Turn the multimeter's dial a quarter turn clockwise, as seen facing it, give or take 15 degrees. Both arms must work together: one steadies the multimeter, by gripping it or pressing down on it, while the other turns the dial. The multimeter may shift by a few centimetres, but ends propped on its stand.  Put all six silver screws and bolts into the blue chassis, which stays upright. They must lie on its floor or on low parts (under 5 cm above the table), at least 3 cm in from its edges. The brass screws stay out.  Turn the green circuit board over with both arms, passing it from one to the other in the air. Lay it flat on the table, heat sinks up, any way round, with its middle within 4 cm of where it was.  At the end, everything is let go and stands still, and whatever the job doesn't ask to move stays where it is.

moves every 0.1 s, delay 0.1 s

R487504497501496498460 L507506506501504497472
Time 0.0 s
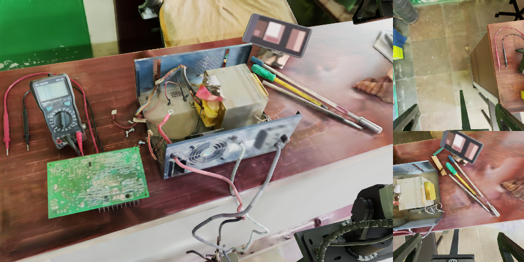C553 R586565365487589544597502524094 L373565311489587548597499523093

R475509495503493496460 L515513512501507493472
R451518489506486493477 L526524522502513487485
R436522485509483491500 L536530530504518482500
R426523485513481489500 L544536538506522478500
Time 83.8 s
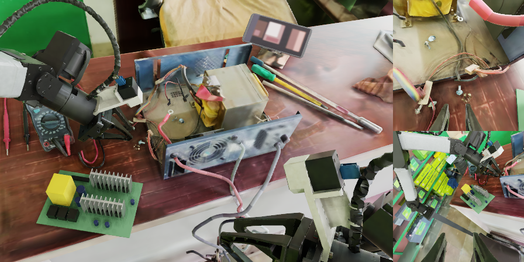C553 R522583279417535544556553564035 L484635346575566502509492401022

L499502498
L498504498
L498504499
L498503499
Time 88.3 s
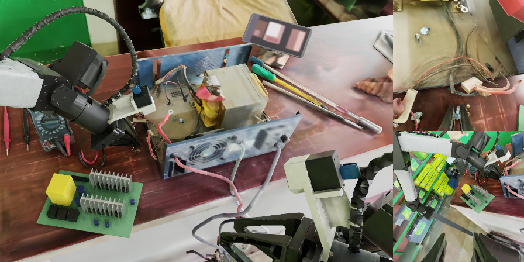C553 R522583279417535544556553564035 L488639344569572504520487403008

L506487505504502496500
L504495502502501497500
L503500499
L502501499
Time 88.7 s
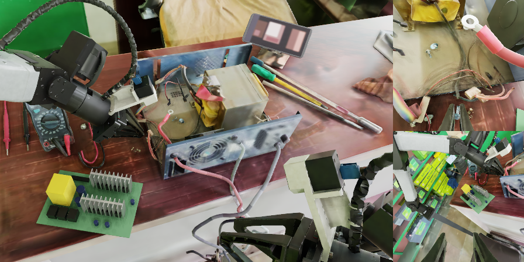C553 R522583279417535544556553564035 L489634346571570507519491402008

L501502498
L500503497
L499504498
L498504498
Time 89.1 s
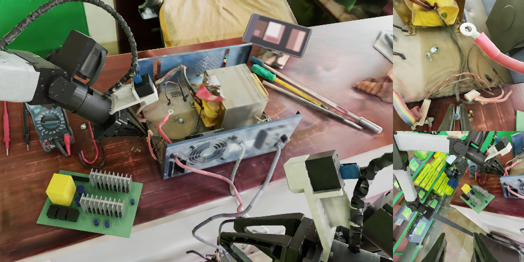C553 R522583279417535544556553564035 L490633347572569507518491402008

L498504498
L498504498
L499503499
L499503499
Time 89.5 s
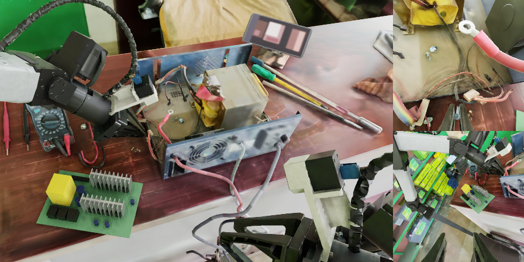C553 R522583279417535544556553564035 L490634346572569507518491402008

L499502499
L499502499
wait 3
L503491502
L507482504498500500500
L520480511495499500500
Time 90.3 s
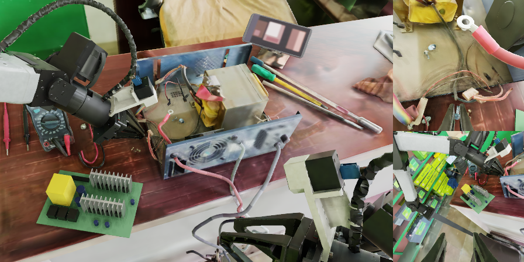C553 R522583279417535544556553564035 L490634346572569506518490402008

L534481519493498499500
L539494519490497500500
L535515512484497503500
L526525505482497505500
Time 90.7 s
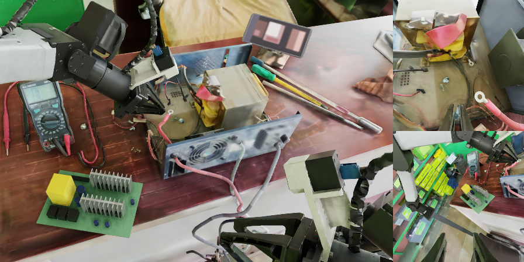C553 R522583279417535544556553564035 L501623354575565508519490402008

L520524505483497505500
L513522502486497504500
L510522500489498504500
L504528496490498504500
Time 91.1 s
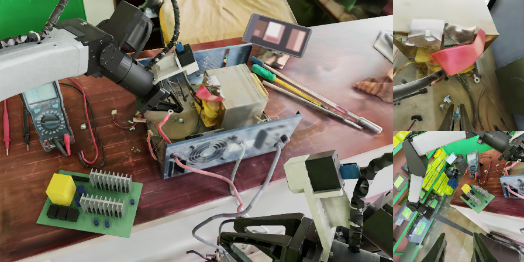C553 R522583279417535544556553564035 L509625358574567503521481404008

L501532495492499503500
L499529495494499503500
L499524497496500502500
L500519498497500502500
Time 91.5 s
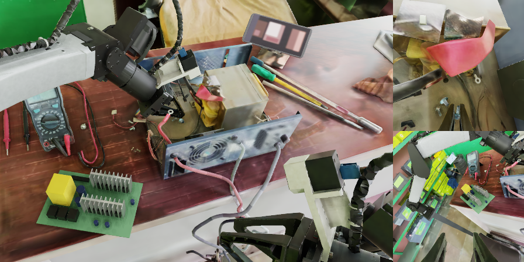C553 R522583279417535544556553564035 L510629357573568500523476406008

L500518499
L500518499
L500518499497500501500
L500515499
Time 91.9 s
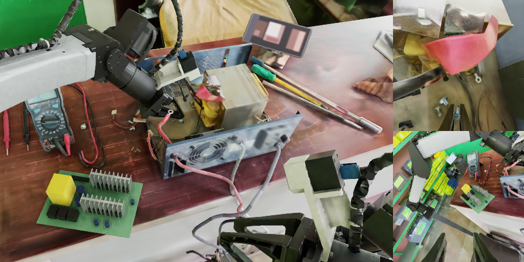C553 R522583279417535544556553564035 L510630357573569500523475406008

L501508500
hold
L501497501
L501495502
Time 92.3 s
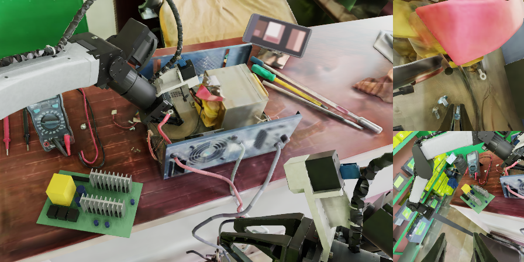C553 R522583279417535544556553564035 L510635356572570498523473407008

L501496501
L500497501
L500497501
L500498500
L500498500
L500498500
hold
L500498500501500500510
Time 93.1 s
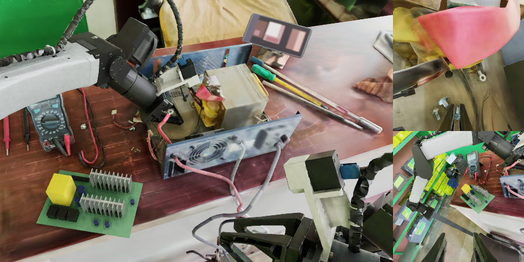C553 R522583279417535544556553564035 L510634357572569498523473406008

L500498500501500500510
L500499500500500501507
L499499500
hold
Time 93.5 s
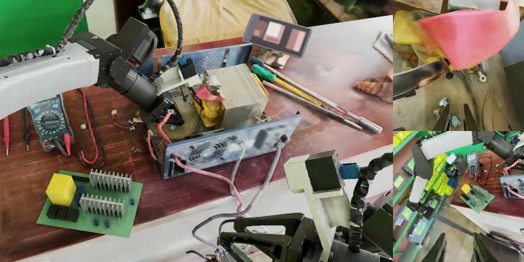C553 R522583279417535544556553564035 L510634357573569499523474406017

hold
L489496500
L480489503500499501500
L475484502501495501500
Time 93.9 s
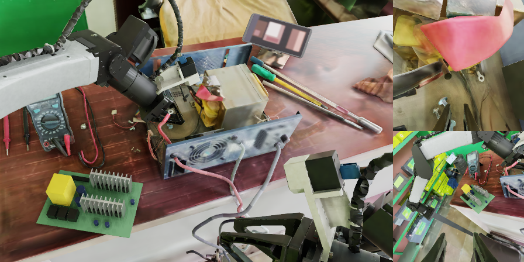C553 R522583279417535544556553564035 L510633356572569498523473406017

L472476501503491500500
L477468503508485499507
L485465507512481499507
L488470509514475500500
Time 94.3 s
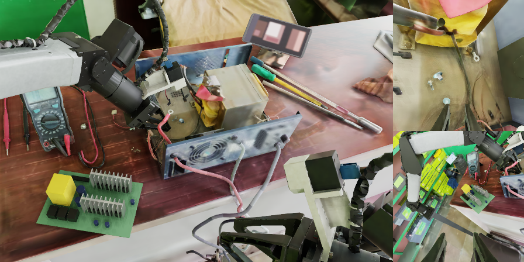C553 R522583279417535544556553564035 L502632351569572500531471409022

L487475512515469500500
L485479508516461501500
L483477509518455502500
L480473512520449501500
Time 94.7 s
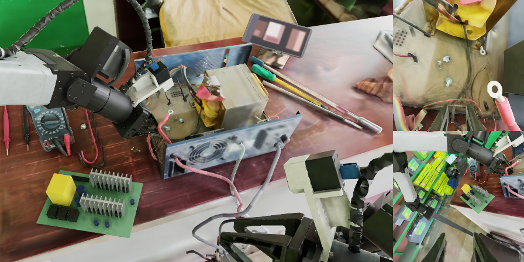C553 R522583279417535544556553564035 L496631348562575524555480419023

L476469515522446501500
L472471516521445500500
L467474515520444501500
L465485514518449501500
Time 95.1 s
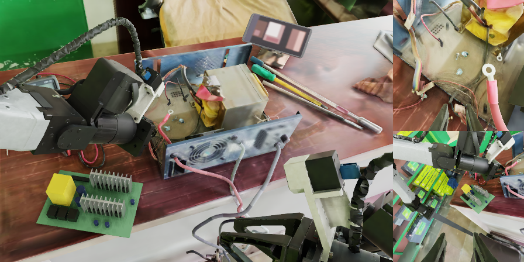C553 R522583279417535544556553564035 L493628345540572556585494447023

L463494511517454501500
L465510513513466501500
L468526515510476501500
L475532514507484501500
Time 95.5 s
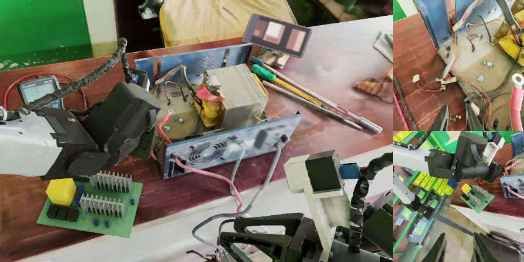C553 R522583279417535544556553564035 L488627346516565575598499480023

L481532509505490502500
L485516509505492501500
L488504510505493500500
L488499509505494500500
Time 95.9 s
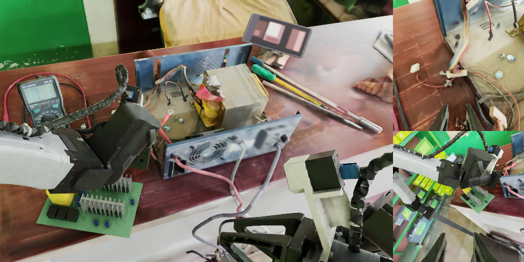C553 R522583279417535544556553564035 L486636347511564576599501485023

L487501508504494501500
L486502507503494502500
L486503506503494502500
L487504505502495502500
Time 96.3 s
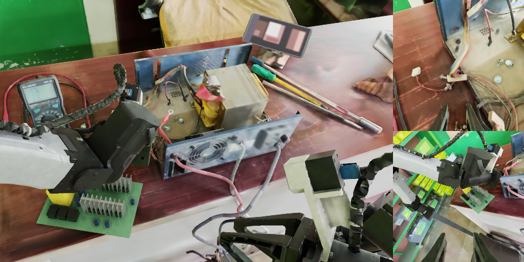C553 R522583279417535544556553564035 L485635348511562578599499487023

L491504503501497502500
L496503501
hold
hold
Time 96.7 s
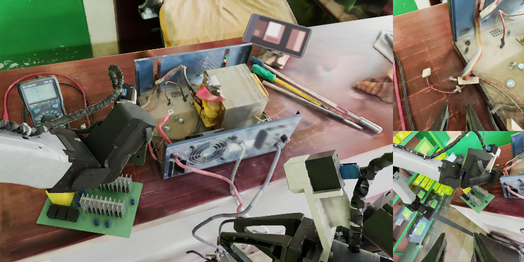C553 R522583279417535544556553564035 L482636349507561579600501491024

hold
hold
L502505503
L502510506
L503512509500500500500
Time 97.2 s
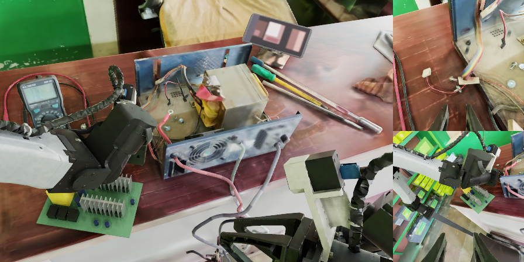C553 R522583279417535544556553564035 L482637349506561579600502491024

L504509512
L507501513502500498500
L506500512
L505500510
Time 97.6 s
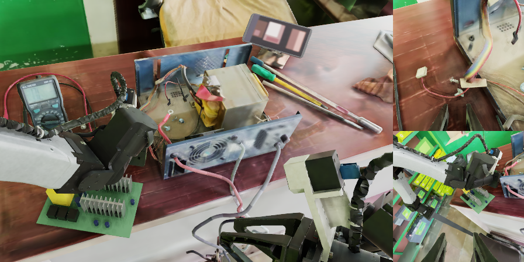C553 R522583279417535544556553564035 L482641352505561579600502493024

L504501510
L504502509
L504502509
L504502507499503501500
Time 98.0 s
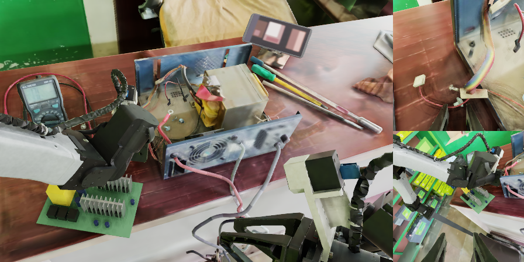C553 R522583279417535544556553564035 L482641354505559580600501494024

L504503506498503501500
L505503504498503501500
L505503503498503500500
L504503501498503501500
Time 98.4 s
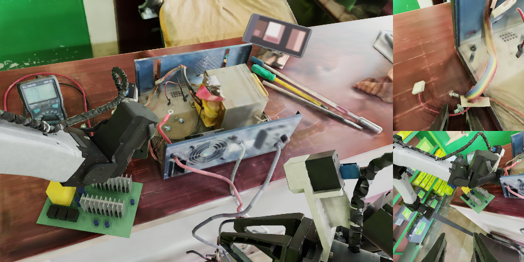C553 R522583279417535544556553564035 L482641356504559581600501494024

L504503501498504501500
L504503500498504501500
L504503500497503500500
L504503500498503500500
L503503499498502500495
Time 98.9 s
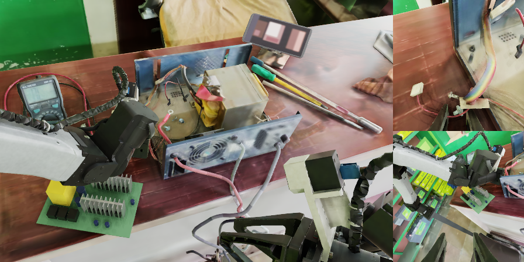C553 R522583279417535544556553564035 L483641356505559581600501493024

L502503499498502501495
L502503498498501501494
L501503498499501501494
L500502498499500500494
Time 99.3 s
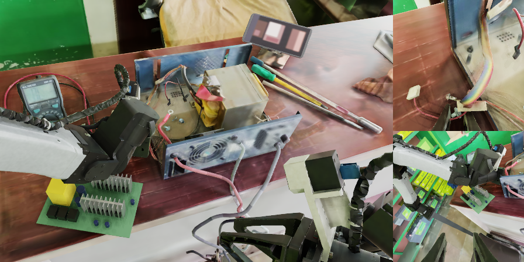C553 R522583279417535544556553564035 L483641357506560580600501492017

L499502498499500500494
L499503498499500500495
L499503498499500500495
L501500495499500500495
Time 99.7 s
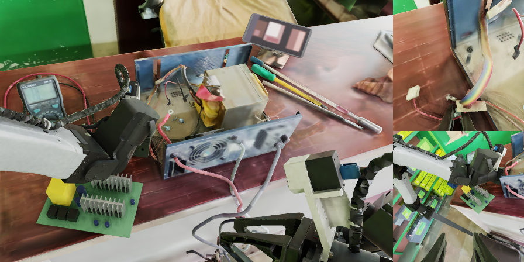C553 R522583279417535544556553564035 L483641357506560580600501492011

L502498492
L501495488
L499492486499500501507
L499484481
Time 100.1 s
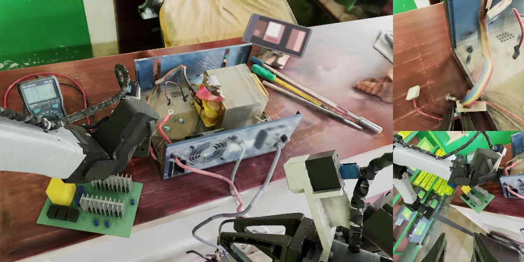C553 R522583279417535544556553564035 L483641357506560580600501492010

L499477477
L499477483
L499478491
L501478499504499496500
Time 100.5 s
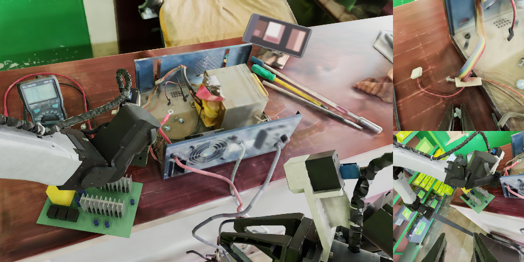C553 R522583279417535544556553564035 L483641351505564577599505489011

L501478501504498496500
L501478501505499496500
L502477502505499496500
L502478502505499496500
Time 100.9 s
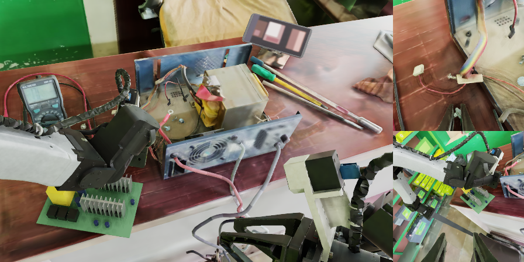C553 R522583279417535544556553564035 L482641350505564577599505490011

L505480504505499496500
L503487503504499497500
L502494502
L500498502
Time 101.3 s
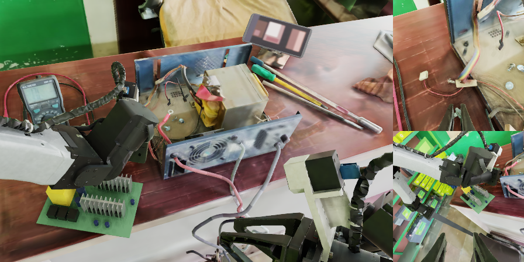C553 R522583279417535544556553564035 L483636350507561579599501490011

L499499502
hold
hold
hold
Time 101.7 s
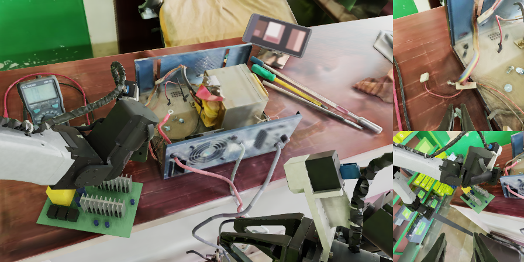C553 R522583279417535544556553564035 L483635351507560580600501490011

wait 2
L500493499498502500500
L500485498498505500500
L510481504494519500500
L521479509491533499500
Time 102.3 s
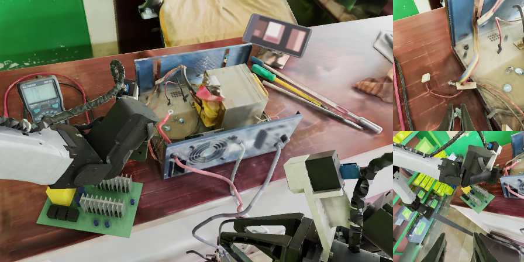C553 R522583279417535544556553564035 L484633350508560579599501489011

L529484515487544499500
L535487518486551498500
L540489514485554498500
L542500507484556499500
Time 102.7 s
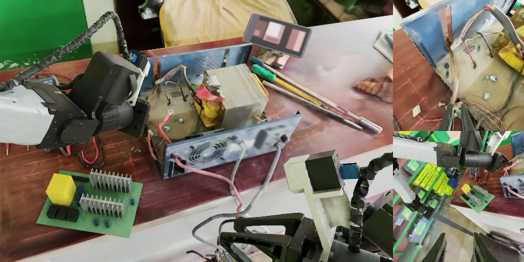C553 R522583279417535544556553564035 L490623359535565567590495457011

L537518496483551502500
L529527488483546503500
L521530482484538503500
L517527483486531502500
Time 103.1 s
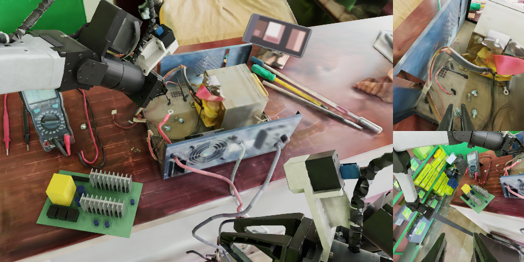C553 R522583279417535544556553564035 L500620366559569542565490425011

L516531483488523501500
L516535484490518501500
L512538485491513501500
L511537488493510500500
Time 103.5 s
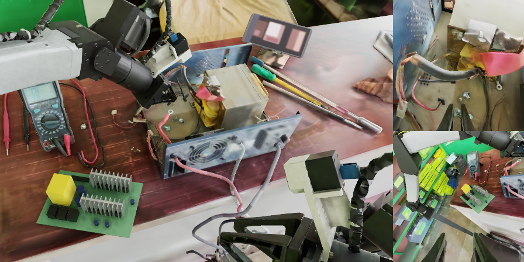C553 R522583279417535544556553564035 L505625365564572526551486415011

L507527491494507499500
L507516492496506498500
L507509494497506497500
L507507494497505497500
